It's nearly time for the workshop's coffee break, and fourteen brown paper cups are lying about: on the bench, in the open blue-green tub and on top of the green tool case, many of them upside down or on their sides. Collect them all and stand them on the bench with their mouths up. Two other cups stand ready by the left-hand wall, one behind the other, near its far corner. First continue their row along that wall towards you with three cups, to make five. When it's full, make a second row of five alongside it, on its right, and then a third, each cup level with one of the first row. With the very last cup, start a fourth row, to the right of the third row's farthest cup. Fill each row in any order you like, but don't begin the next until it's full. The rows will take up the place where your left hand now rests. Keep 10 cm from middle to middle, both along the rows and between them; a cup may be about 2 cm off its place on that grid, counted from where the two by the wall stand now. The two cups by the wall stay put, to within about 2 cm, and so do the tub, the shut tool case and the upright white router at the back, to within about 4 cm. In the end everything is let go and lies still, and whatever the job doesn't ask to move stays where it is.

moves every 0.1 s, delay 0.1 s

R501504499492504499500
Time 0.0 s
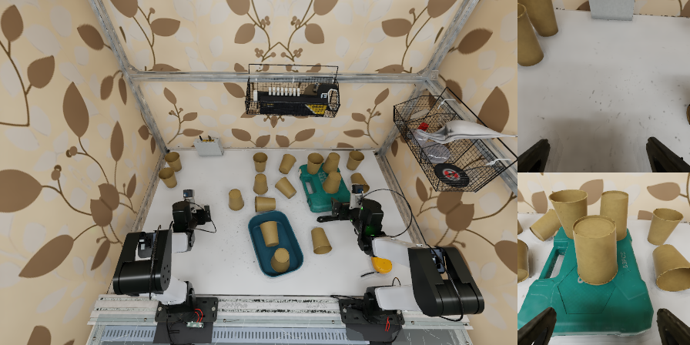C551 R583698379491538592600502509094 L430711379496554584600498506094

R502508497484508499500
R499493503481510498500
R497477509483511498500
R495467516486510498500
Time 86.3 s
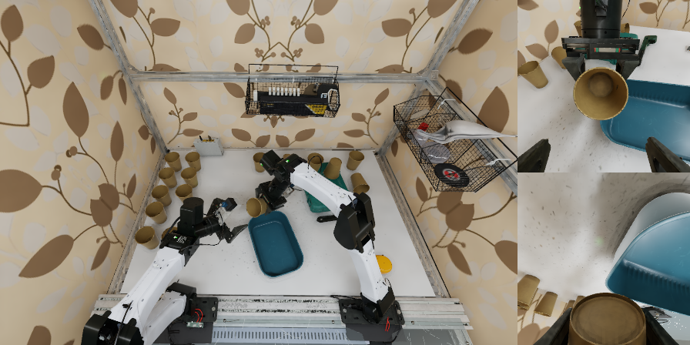C551 R500694365458590489553514417058 L480679352573543553553513416093

R495496496 L503499500
R495496495 L503499500
R496497495 L502499500
R499499496
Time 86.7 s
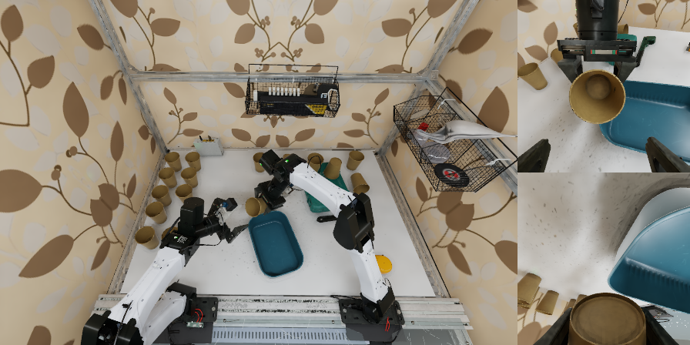C551 R498693365458590489553515416058 L481679351574543553553513416093

R501499497
R502500499
R502501499
hold
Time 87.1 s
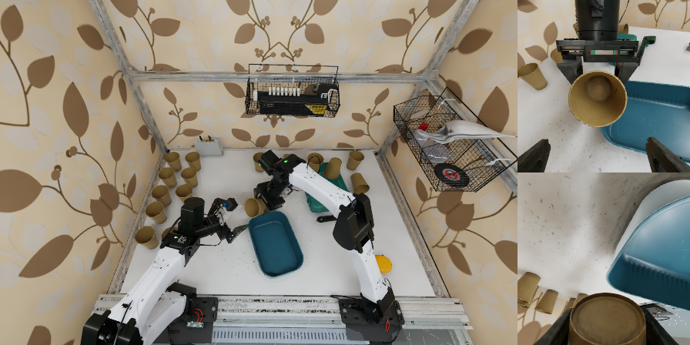C551 R498693364458590488553514416058 L481679351573543553553513416093

hold
hold
L508493512504497498500
L516487524507494497500
L525489529507494497500
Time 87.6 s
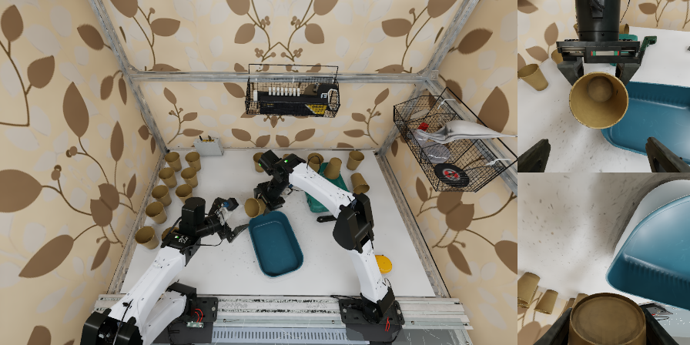C551 R498693364458590488553514416058 L483679352573542553553514416093

L527490531507494497500
L524491527506495497500
L521493523504496497500
L513493517503497497485
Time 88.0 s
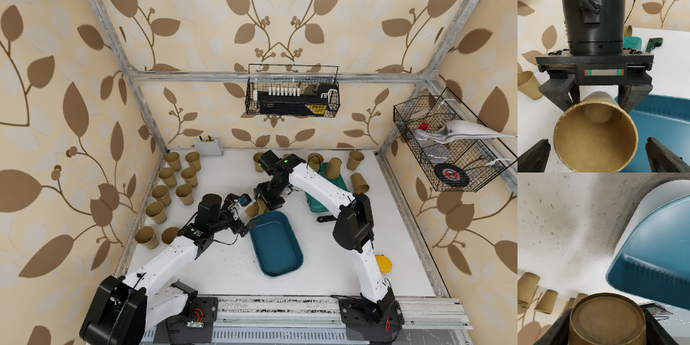C551 R498693364458590488553514416058 L492682358572542555554516417093

L509494513502498498485
L504492509502499498472
L503491506502499498480
L502491504502499498489
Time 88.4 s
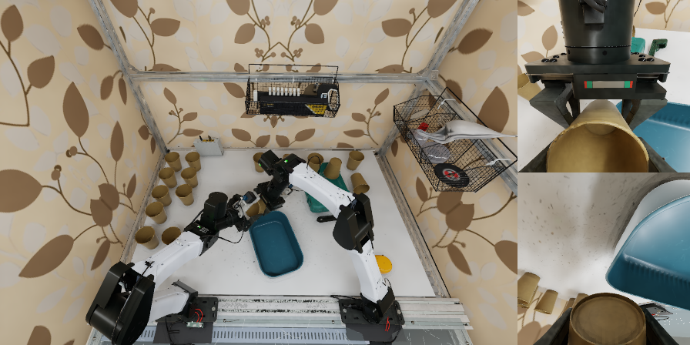C551 R498693364458590488553514416058 L494683361572542556554516418070

L501491504502499498491
L501491504502499498491
L501491504502499498491
R500500500500500500517 L501491504
R500500500500500500517 L501492504
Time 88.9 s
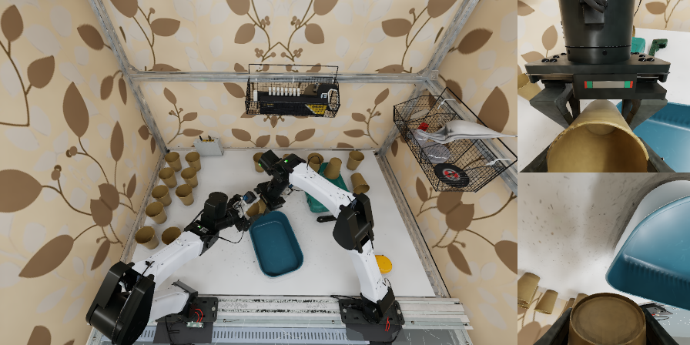C551 R498693364458590488553513416060 L495683361572542556555516418069

R500500500500500500512 L501492504
hold
L499504498
L499504498
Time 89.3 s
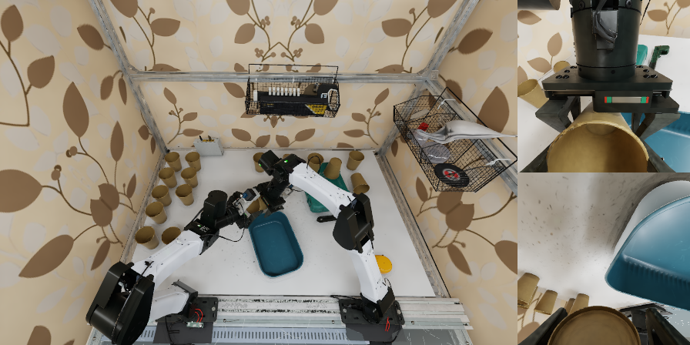C551 R498693364458590488553513416073 L495680362572538558556517419069

R508496498498500498520 L499504498
R516492496496499496520 L500504498
R520483500498499496511 L485517486492499508490
R520474506502498498500 L471530474486498515490
